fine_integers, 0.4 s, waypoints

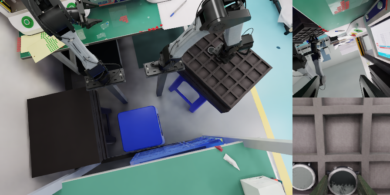R 16 -510 -82, 15 -25 -96, -87 -49 -1, 46. L 271 105 151, 12 -94 -32, 94 1 33, 66. Camera -314 -27 799, 21 -1 -98, -21 -98 -4
1603,-51044,-8245,25657,-14985,3930,4566,27089,10466,15118,15390,12162,-7346,6564

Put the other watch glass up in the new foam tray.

1609,-51484,-7509,25526,-14882,4030,5720,27071,10456,15098,15417,12156,-7336,6556
